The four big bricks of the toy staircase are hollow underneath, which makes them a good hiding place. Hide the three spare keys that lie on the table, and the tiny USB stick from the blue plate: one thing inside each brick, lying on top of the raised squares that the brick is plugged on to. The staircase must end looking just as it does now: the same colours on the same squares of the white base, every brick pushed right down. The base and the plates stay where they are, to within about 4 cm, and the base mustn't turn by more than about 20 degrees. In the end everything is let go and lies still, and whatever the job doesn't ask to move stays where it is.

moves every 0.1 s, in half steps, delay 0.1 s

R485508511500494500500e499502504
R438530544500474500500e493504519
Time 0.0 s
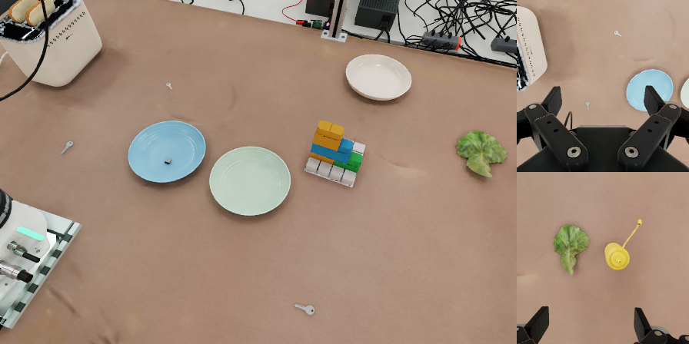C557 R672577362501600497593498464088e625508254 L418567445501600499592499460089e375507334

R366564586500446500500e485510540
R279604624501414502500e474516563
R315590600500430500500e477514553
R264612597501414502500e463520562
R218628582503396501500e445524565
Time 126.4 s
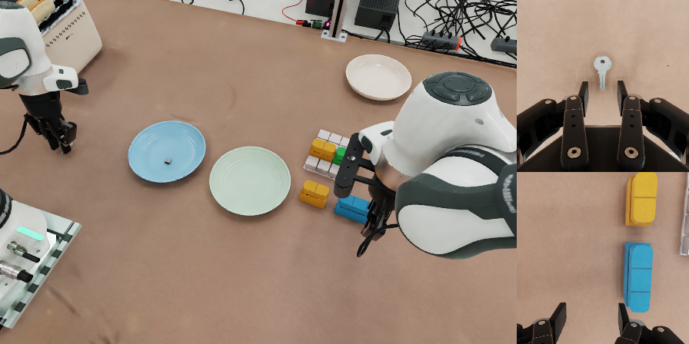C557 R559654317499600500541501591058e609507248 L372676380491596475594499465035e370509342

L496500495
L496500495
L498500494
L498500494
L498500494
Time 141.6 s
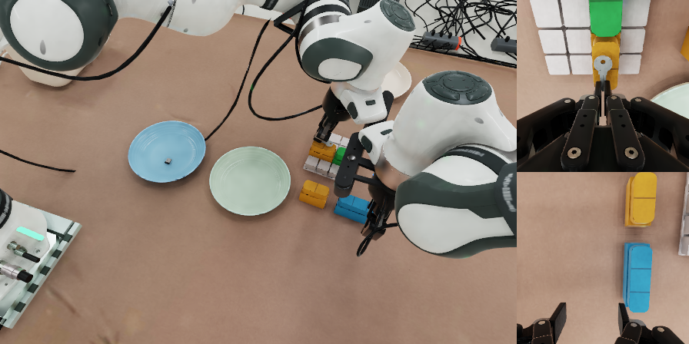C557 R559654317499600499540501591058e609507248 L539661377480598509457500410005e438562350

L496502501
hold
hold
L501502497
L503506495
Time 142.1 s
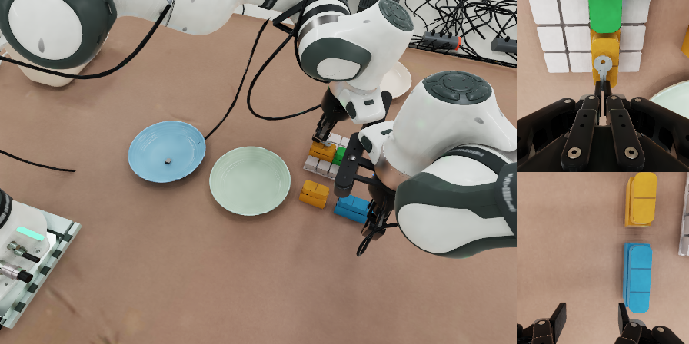C557 R559654317499600499540501591058e609507248 L538661377480598509457500410005e438561351

L504510492
L506512492497498499495
L506514494
L506516494
L509518495
L509520495
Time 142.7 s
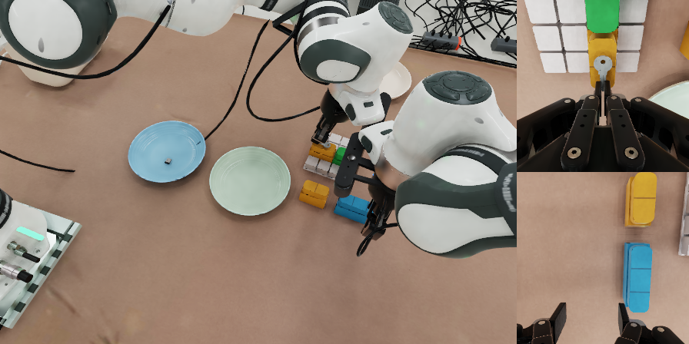C557 R559654317499600499540501591058e609507248 L538662377479597509458499409005e438561351

L511520496
L512522498
L512526498
L512528498
L512528498
L512528498
L512528498
L512528498
L512528498
L500500500500500500495
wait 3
L502500499
L503500497
L507500496499500498495
L509498495
L509498495
L509498495
L509498495
L509498495
L509498495
L509498495
L507500496
L503500497
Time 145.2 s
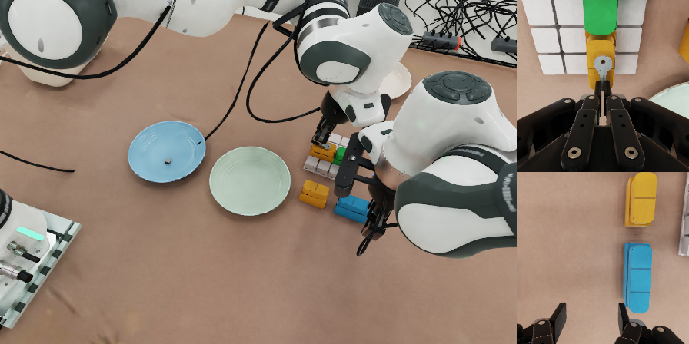C557 R559654317499600499540501591058e609507248 L538662376480598509458499409005e438561351

hold
hold
hold
L503500501499498498529
L503500501499498498529
L503500501499498498529
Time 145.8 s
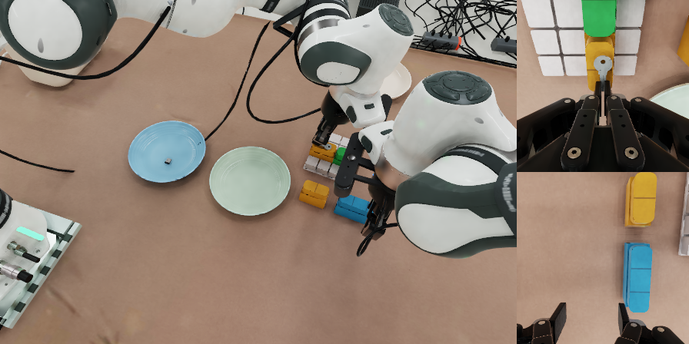C557 R559654317499600499540501591058e609507248 L538662376480598509458500409012e438561350

L499500503500500500517
hold
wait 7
L497476499
L493454498
L463448516499500496500
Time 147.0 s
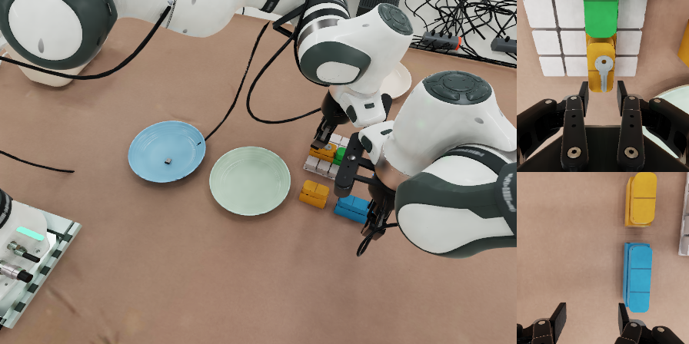C557 R559654317499600499540501591058e609507248 L539662376480598508459500409034e437560351

L429444535496502495500
R502492518 L387456554495502491500
R501482537 L355470564493504490500
R503470562 L336478564493504490500
R506462580499498498500 L327484556493504492500
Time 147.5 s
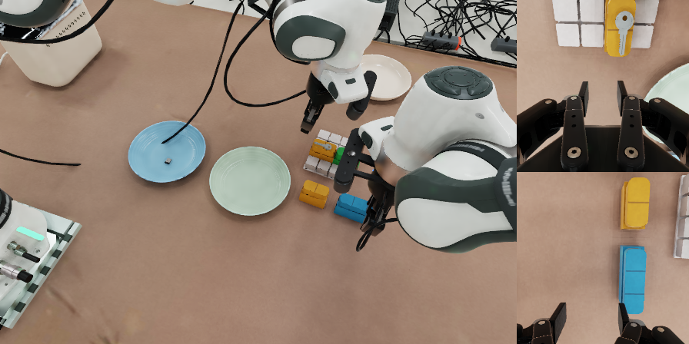C557 R559652320498600501541500591058e609507248 L530656386487599506460500408034e428549357

R508462579 L328484547495506491500
R510466572496498495500 L333484542495506489500
R510480547496498495500 L339484540495506489500
R510490524496498495500 L343484541496506489500
R509498508496498495500 L364482534497506490500
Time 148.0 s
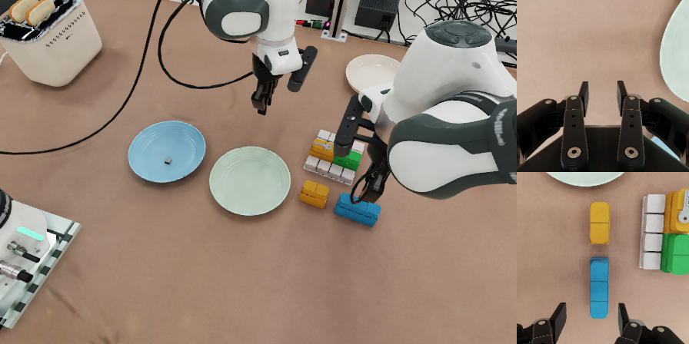C557 R559646333498600501541500591058e608508252 L504656400495600501461499408034e409533363

R510498497496498495500 L384482524498508492500
R510498497 L423482503501508496500
R510496497 L457484488501508497500
R508496500 L480484477502508499500
R506496500 L490484474502508499500
